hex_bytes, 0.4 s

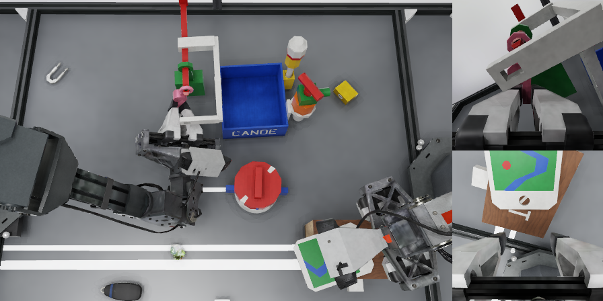R 241 673 56, 10 100 1, -31 2 95, 51. L -97 720 307, -6 -2 100, 86 51 6, 9. Camera 821, -1 96 29, 100 1 0

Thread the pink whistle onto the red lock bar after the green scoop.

80080080080080080030D80E7F4814800800800FFF
